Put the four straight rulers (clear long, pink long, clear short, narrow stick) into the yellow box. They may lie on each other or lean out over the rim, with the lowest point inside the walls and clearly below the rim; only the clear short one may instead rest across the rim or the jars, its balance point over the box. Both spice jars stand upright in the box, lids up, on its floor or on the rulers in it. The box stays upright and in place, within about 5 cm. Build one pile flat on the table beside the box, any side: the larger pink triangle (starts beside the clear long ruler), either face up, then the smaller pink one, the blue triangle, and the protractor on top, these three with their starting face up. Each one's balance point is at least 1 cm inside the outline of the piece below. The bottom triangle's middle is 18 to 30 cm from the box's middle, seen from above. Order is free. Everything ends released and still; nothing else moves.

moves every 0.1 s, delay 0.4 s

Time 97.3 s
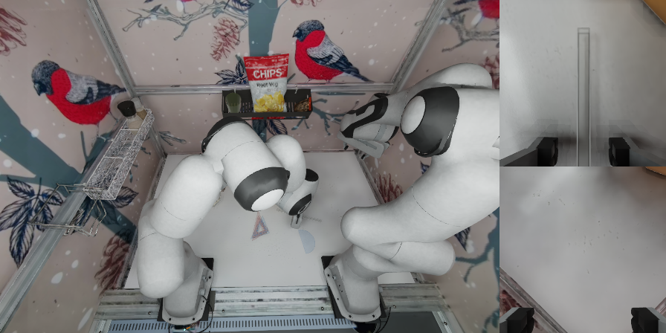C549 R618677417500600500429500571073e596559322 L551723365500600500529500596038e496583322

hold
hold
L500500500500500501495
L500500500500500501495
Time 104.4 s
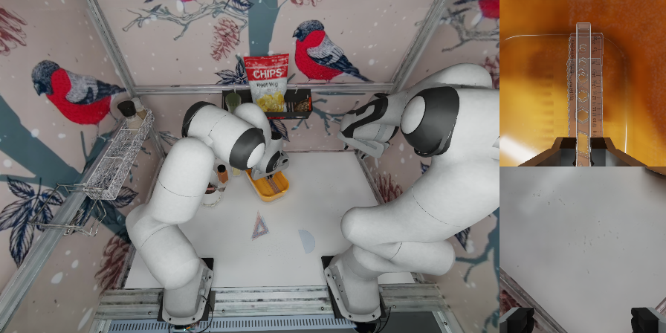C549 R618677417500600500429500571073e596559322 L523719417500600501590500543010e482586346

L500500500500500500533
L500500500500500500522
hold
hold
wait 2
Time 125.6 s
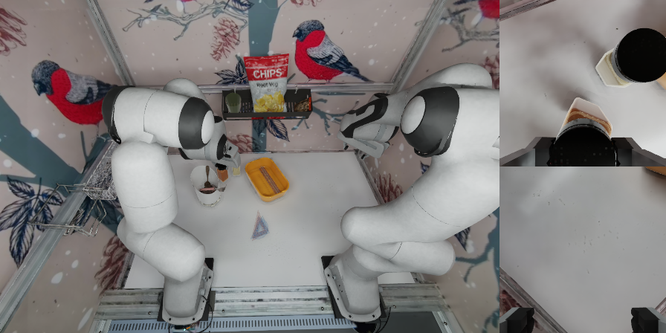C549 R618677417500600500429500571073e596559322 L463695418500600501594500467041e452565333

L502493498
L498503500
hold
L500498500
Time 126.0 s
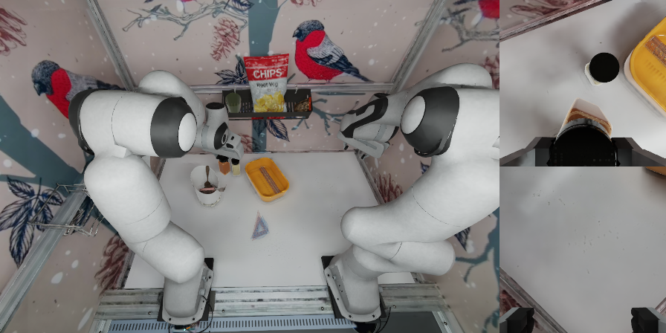C549 R618677417500600500429500571073e596559322 L467681415500600500594500467041e447561324

hold
hold
hold
hold
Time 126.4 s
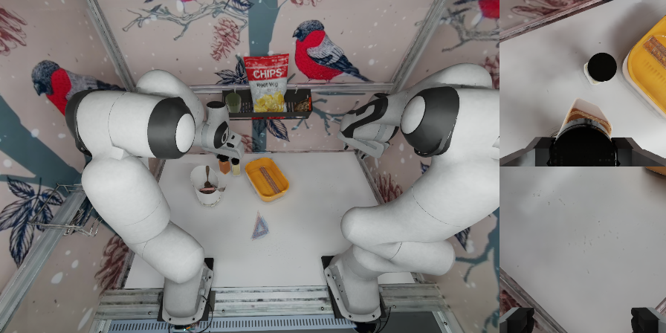C549 R618677417500600500429500571073e596559322 L467682416500600500594500467041e447560323

L513499496500503500500
L526500491500506500500
L535500488500507499500
L531500488500507500500
L528500490500507500500
L530500489500507500500
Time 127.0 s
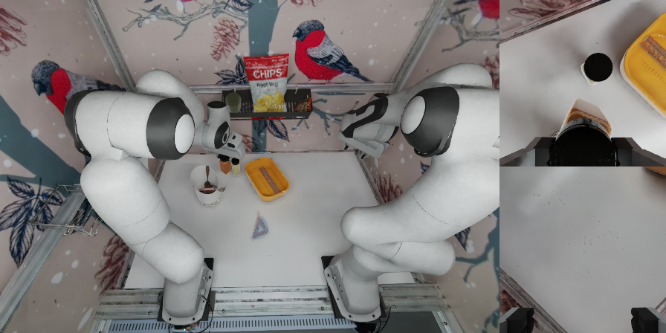C549 R618677417500600500429500571073e596559322 L472681414500600501593501463041e447560322

L531500489500507500500
L531500490500507500500
L531500491500507500500
L531501490500507500500
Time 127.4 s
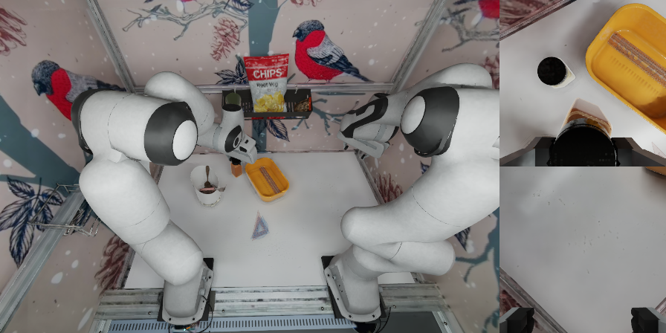C549 R618677417500600500429500571073e596559322 L485681409500600501588501453041e449560321

L531501490499507500500
L531501490499507500500
L531502491500506500500
L531503490500507499500
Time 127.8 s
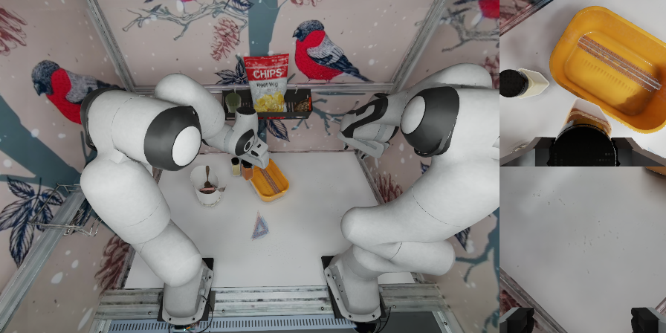C549 R618677417500600500429500571073e596559322 L498681404500600501582501443041e452560321

L527511491500505499500
L524517493499504500500
L513528498
L505529501
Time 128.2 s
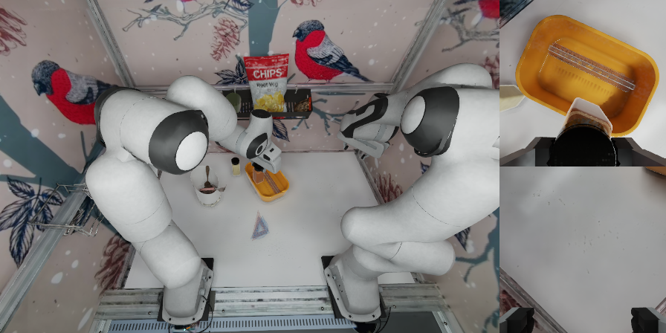C549 R618677417500600500429500571073e596559322 L511682399500600501576501435041e457561322

L499521502
L500515501
L502513500
L501516500
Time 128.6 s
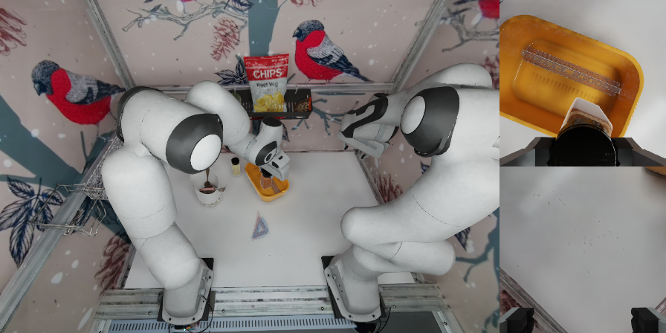C549 R618677417500600500429500571073e596559322 L517691397499600500574501432041e462564325

L501515501
L501510501
L502506501
L501506501
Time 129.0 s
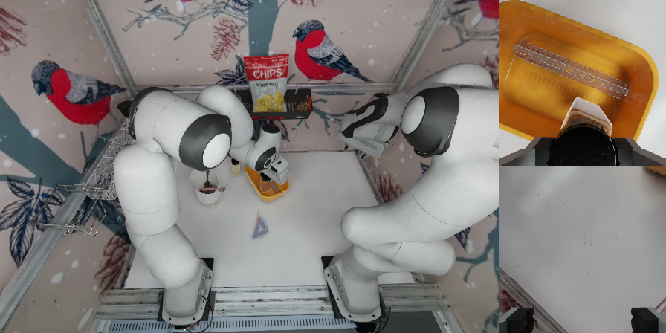C549 R618677417500600500429500571073e596559322 L516697397499600500574501432041e465566329

L501507501
L501508501
L501507501
L502506501
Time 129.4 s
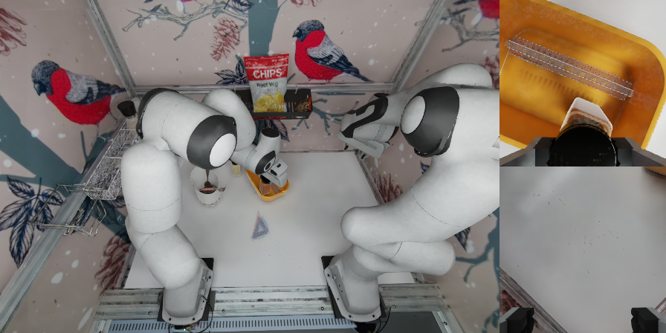C549 R618677417500600500429500571073e596559322 L517700397499600500574501432041e467568331

L501503501
L501502501
L501502500
L501502500
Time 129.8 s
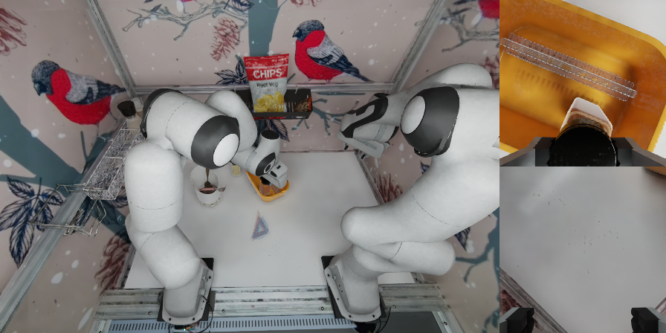C549 R618677417500600500429500571073e596559322 L517702397499600500574501432041e468569332

L501502500
L501502501
L500502500
L500502500
L500502500
L500502500
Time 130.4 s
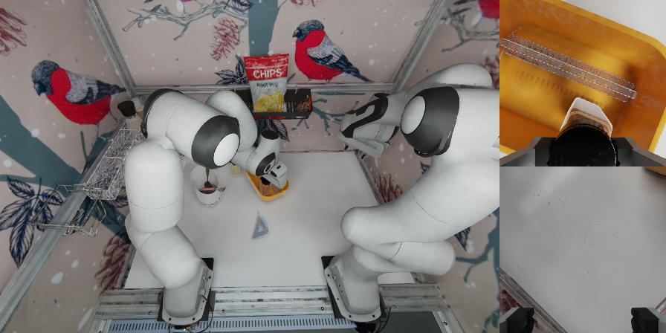C549 R618677417500600500429500571073e596559322 L517702398500600500574500432041e469569332

L500502500
L500502500
L500502500
L500502500500500500525
L500502500500500500525
L500501500500500500517
hold
L499498499
hold
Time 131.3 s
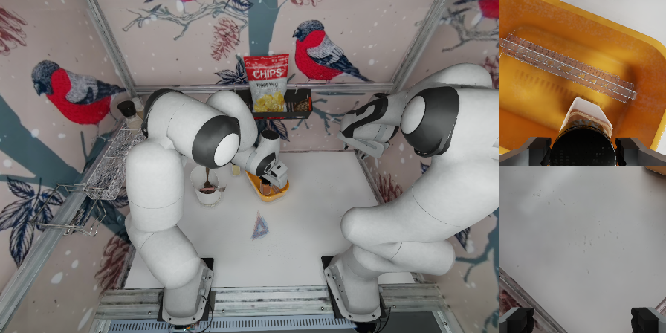C549 R618677417500600500429500571073e596559322 L517703398500600500574500432065e469569332

L499490499
L500480500
L499469500
L498467499
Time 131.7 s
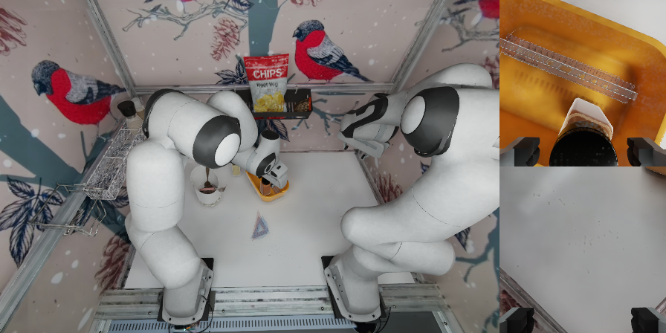C549 R618677417500600500429500571073e596559322 L517703398500600500574500432066e468569332

L487476507502499499500
L477486514503499498500
L468497520505499496500
L471500519507499495500
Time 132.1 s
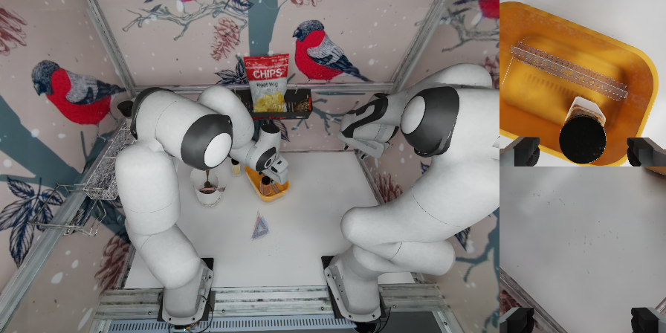C549 R618677417500600500429500571073e596559322 L517692398500600500573500432066e464566328

L473501517507499494500
L472501517506499494500
L471500520506499494500
L472500519507499494500
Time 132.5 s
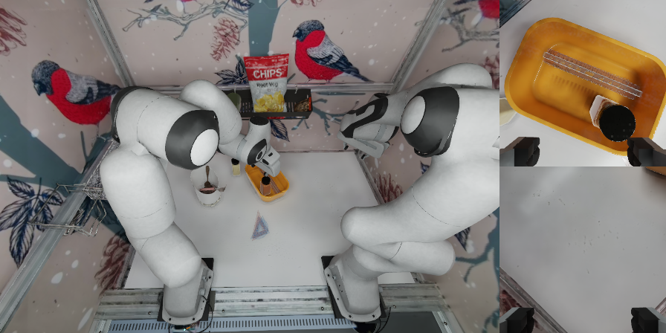C549 R618677417500600500429500571073e596559322 L506688405506600507575500434066e458563326

L473501518507499494500
L473502518507499494500
L476502517506499495500
L480502514505499496500
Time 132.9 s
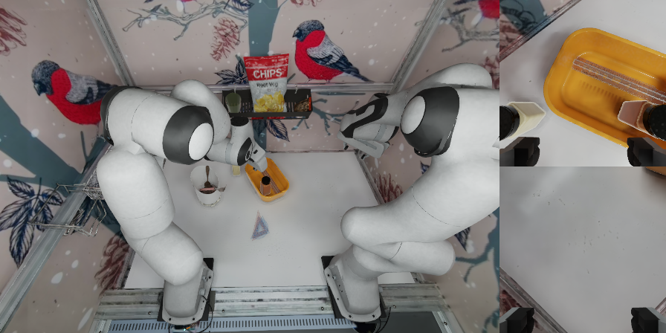C549 R618677417500600500429500571073e596559322 L494688413514598516576500435066e455563327

L486501512504499496500
L493501508502500497500
L494501506
L493501506501500499500
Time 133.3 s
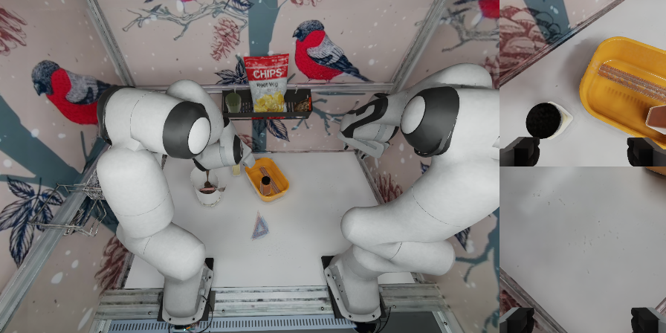C549 R618677417500600500429500571073e596559322 L483688420520595525577501436066e453563330

L491500507
L493501506
L496501505
L495501504501500499500
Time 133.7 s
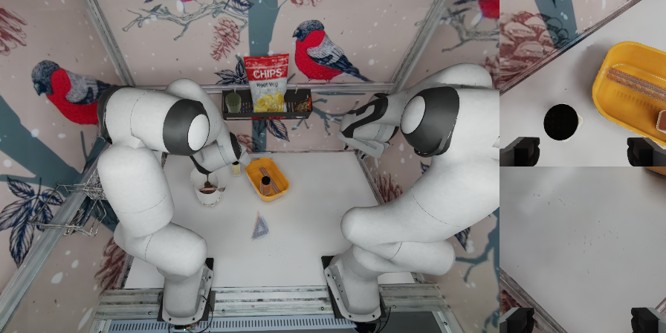C549 R618677417500600500429500571073e596559322 L480688422523593527577500437066e452564331

L493501505
L495501505
L498501503
hold
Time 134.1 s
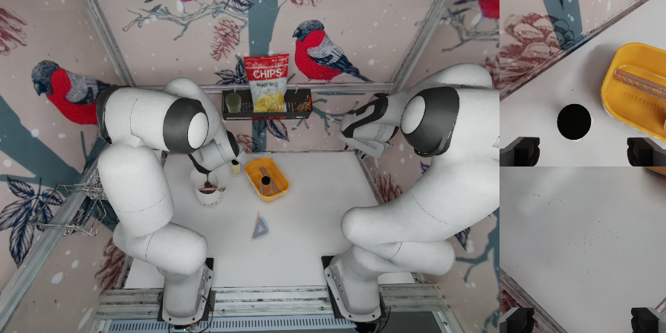C549 R618677417500600500429500571073e596559322 L477688425523593528578500437066e451564332

hold
hold
L503512504
L505521507
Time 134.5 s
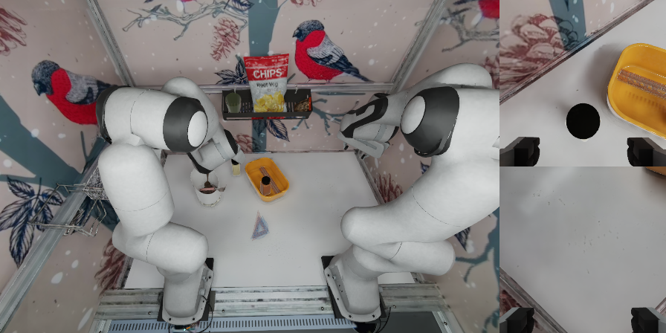C549 R618677417500600500429500571073e596559322 L476689426524593529578500437066e451565334

L506522508
L505516507
L503510505
L502512505
L502511505
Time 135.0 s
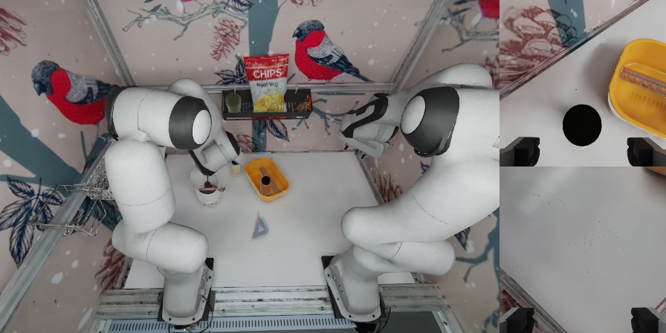C549 R618677417500600500429500571073e596559322 L477695427524593528577500437066e452567338

L503508504
L501504502
L501504502
L501505503
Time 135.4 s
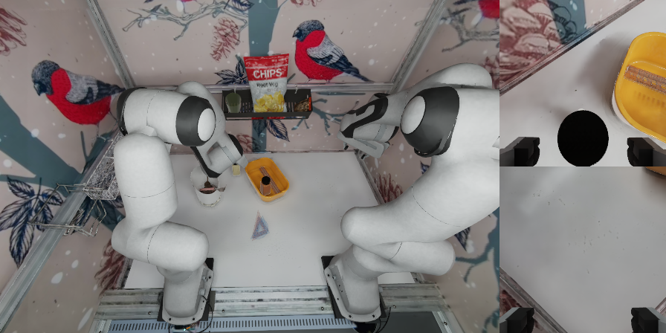C549 R618677417500600500429500571073e596559322 L478700429524593529577500437066e453571344

L502507503
L501507503
L501503502
hold
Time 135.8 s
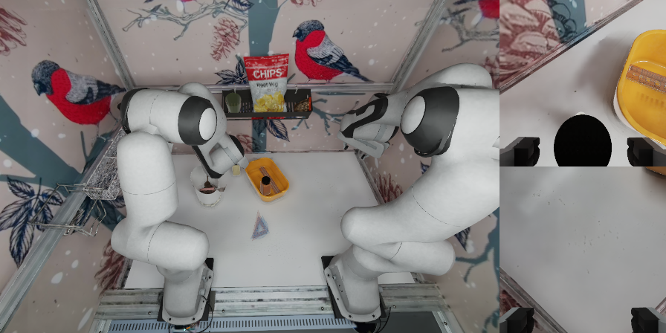C549 R618677417500600500429500571073e596559322 L479701430524593529577500437066e453572346

hold
hold
L500500500500500500495
L500500500500500500495
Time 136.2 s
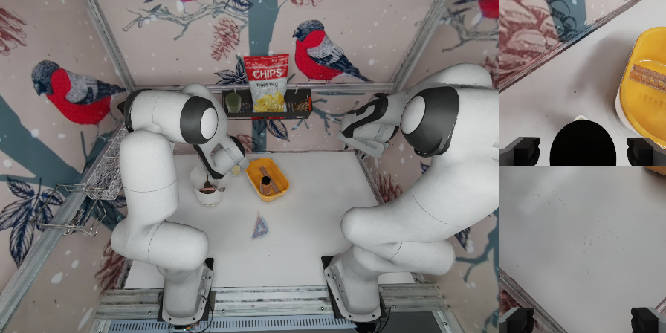C549 R618677417500600500429500571073e596559322 L479703430524593529577500437066e454573348

L500500500500500500490
L500500500500500500490
L500500500500500500495
L500500500500500500490
L500500500500500500490
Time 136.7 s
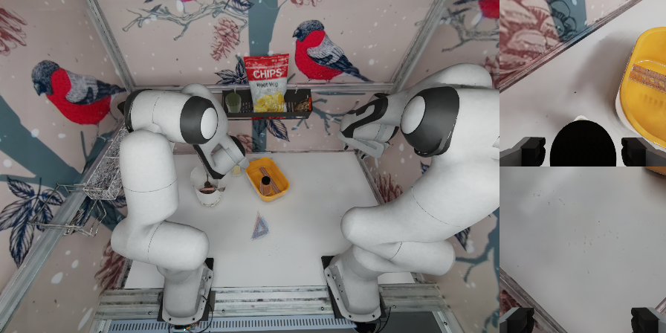C549 R618677417500600500429500571073e596559322 L479703430524593529577500437057e454573348

L500500500500500500490
L500500500500500500495
L500500500500500500495
L500481500500500500495
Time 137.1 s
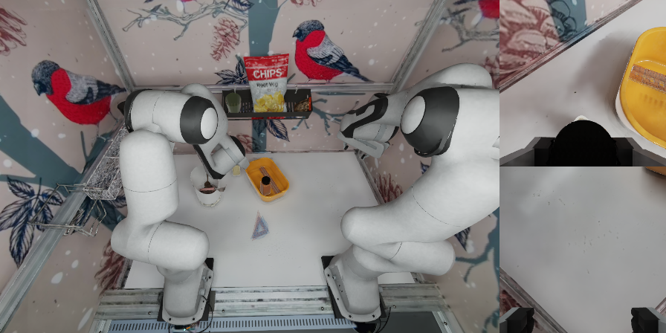C549 R618677417500600500429500571073e596559322 L479703430524593529577500437041e454573348

L500461500500500500505
L500441498
L499440496
L498468498
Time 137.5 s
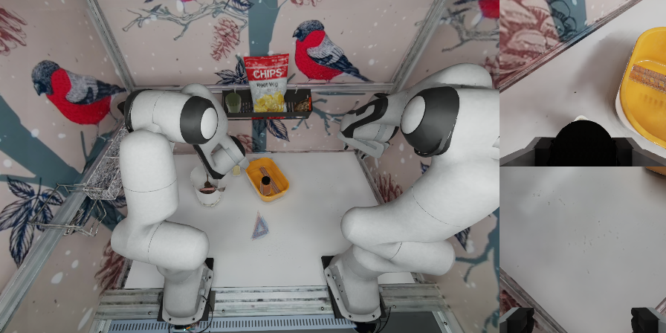C549 R618677417500600500429500571073e596559322 L479702431524593529577500437041e453571344

L499492499
L500508499
L501502501
L501497501
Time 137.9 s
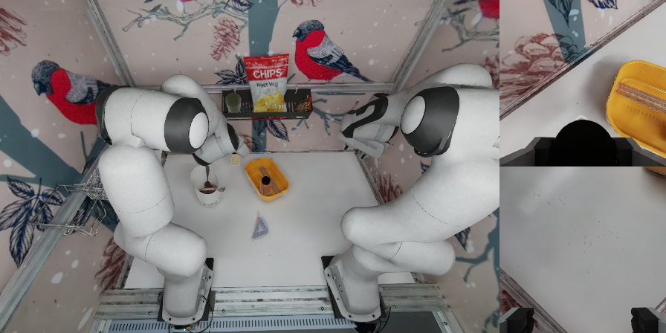C549 R618677417500600500429500571073e596559322 L479679431525592529577499437041e451564332

L500498500
hold
hold
hold
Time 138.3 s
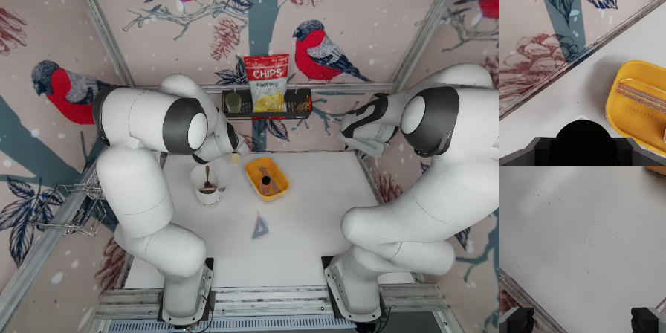C549 R618677417500600500429500571073e596559322 L479681431524593529577500437041e451563331

L511500495501496500500
L523500491501492500500
L532500488501491501500
L529500489500492501500
L525500491500492500500
L526500490500491500500
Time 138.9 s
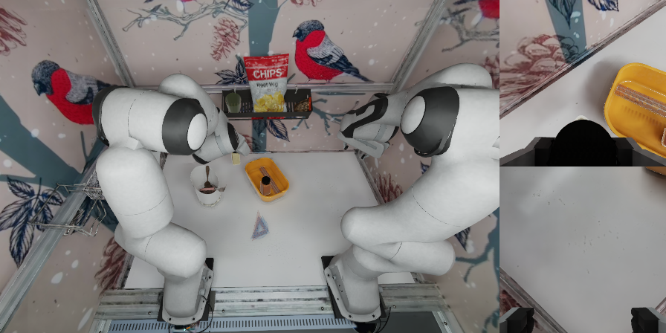C549 R618677417500600500429500571073e596559322 L484681429523592531581500441041e452563330

L528502489500491501500
L527503490500492501500
L523511493501494501500
L520517495501496500500
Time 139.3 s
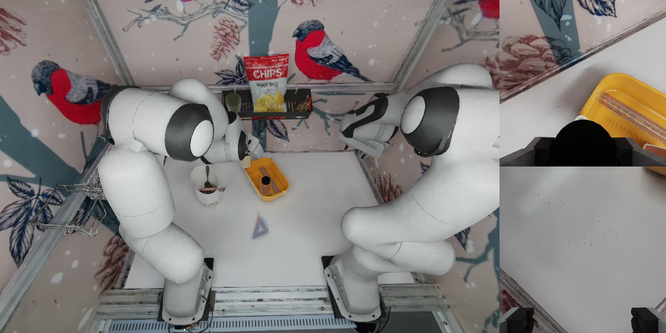C549 R618677417500600500429500571073e596559322 L496681424519592533588499452041e456563328

L511527498
L504528501
L499520503
L500515503
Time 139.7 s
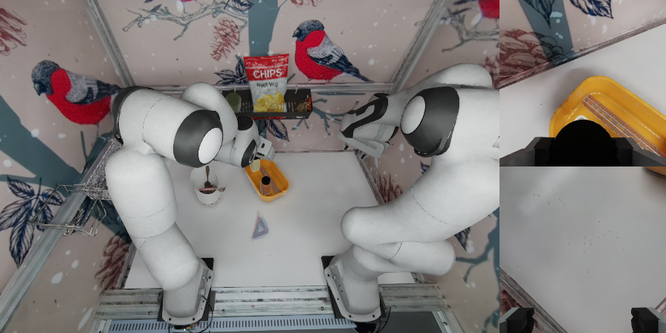C549 R618677417500600500429500571073e596559322 L506685420515593534592500460041e462565329

L502513501
L501516501
L501514501
L502510501
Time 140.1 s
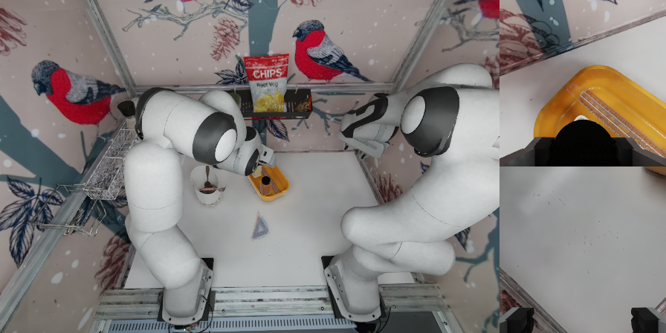C549 R618677417500600500429500571073e596559322 L506694420515593535592500460041e467569334

L501506501
L501506502
L501507502
L501507501
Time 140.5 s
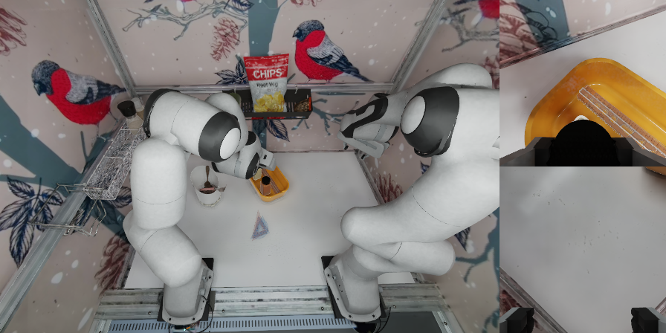C549 R618677417500600500429500571073e596559322 L506699420515593535592500460041e468571337

L501507501
L501505501
L502504501
L501503500
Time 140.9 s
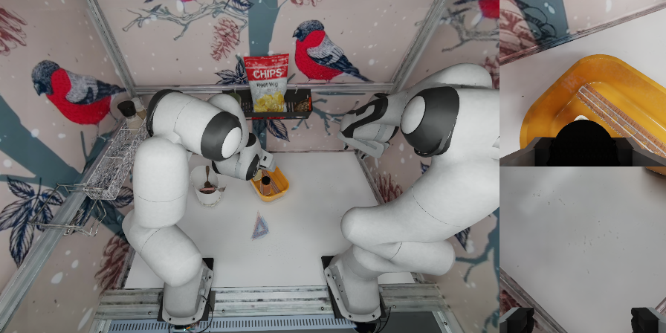C549 R618677417500600500429500571073e596559322 L506701420515593535592500460041e468573339

L501503500
L501502500
L501502500
L501503500
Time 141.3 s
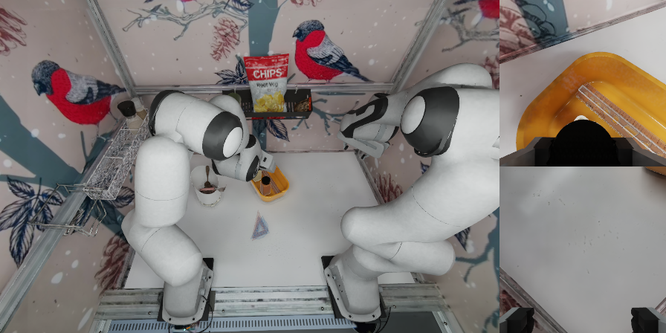C549 R618677417500600500429500571073e596559322 L507702420515592535592500460041e469574340

L501502500
L500502500
L500502500
L500502500
L500502499
L500502499
L500502499
L500502499500500500520
L500502499500500500520
L500501500500500500514
L500497501
L500498500
L499499500
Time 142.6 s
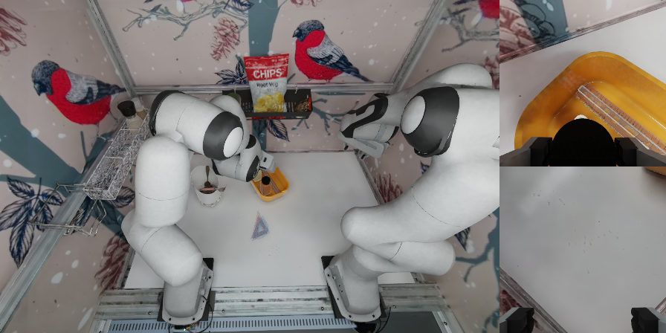C549 R618677417500600500429500571073e596559322 L507704420515593535592500460061e469574341

L498491496
L497481493
L495471488
L494469487
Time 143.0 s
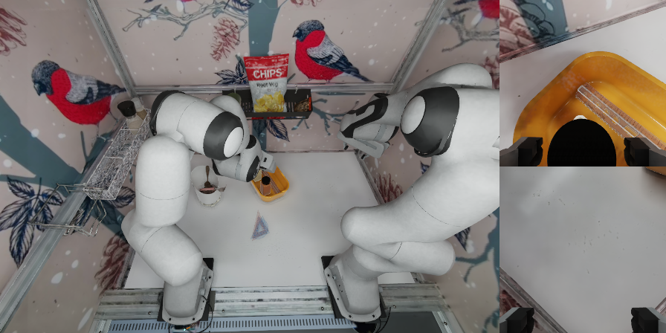C549 R618677417500600500429500571073e596559322 L507703420515592535592500460061e468573339

L498468476496499502500
L504467466492499504500
L508471462491500504500
L503478468491500504500
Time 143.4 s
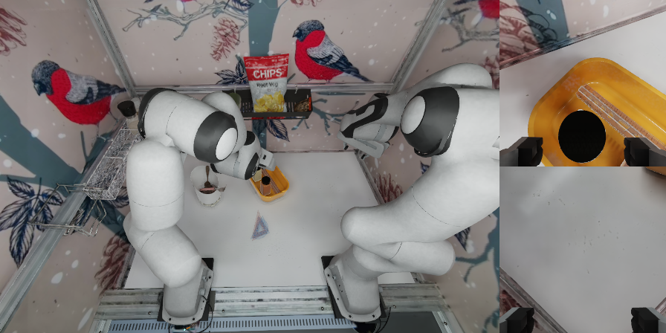C549 R618677417500600500429500571073e596559322 L505693417516592535592500460061e464567331

L499485473492499505500
L504483471492499504500
L506481470492500504500
L503482470491500504500
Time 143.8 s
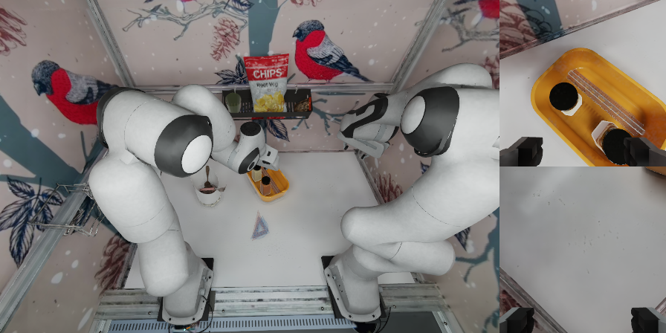C549 R618677417500600500429500571073e596559322 L507681403511597524592500460061e454560318

L503483471491500504500
L505482470491500504500
L505482471493499503500
L505482471495499502500
